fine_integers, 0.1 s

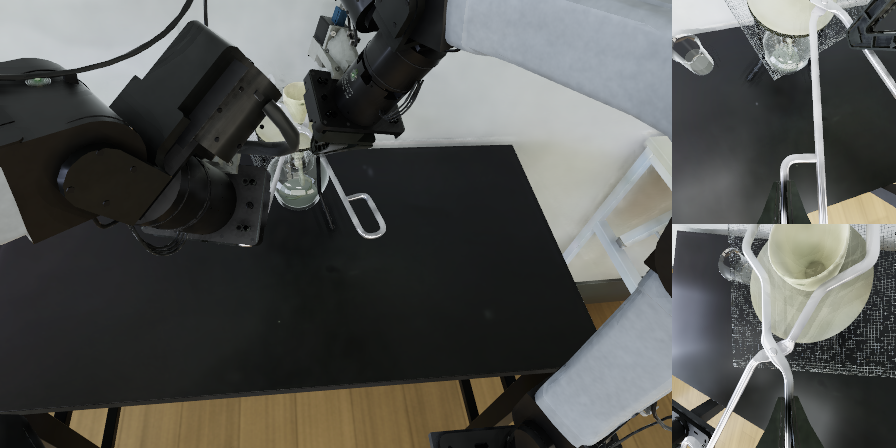R 324 -41 187, 24 40 -88, 26 -90 -34, 5. L 226 51 191, 51 -21 -83, -26 -96 9, 5. Camera -79 1 569, 60 -10 -80, -10 -99 5
32363,-4064,18717,-27073,-2921,-4005,537,22606,5099,19098,28457,-3339,8358,545

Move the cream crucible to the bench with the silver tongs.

31715,-4282,17985,-27178,-2665,-4101,0,22140,5170,18576,28403,-3643,8122,0
